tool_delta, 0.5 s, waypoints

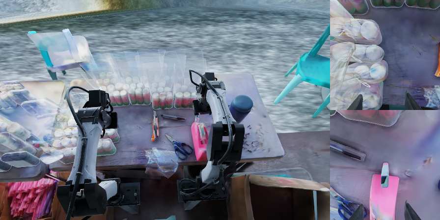R 175 819 501, -5 99 16, 99 2 16, 47. L -250 754 409, -6 91 41, 99 2 10, 50. Camera 953, 0 85 53, 100 0 0

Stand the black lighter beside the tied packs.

R498500504499499500499 L503385425492515513501
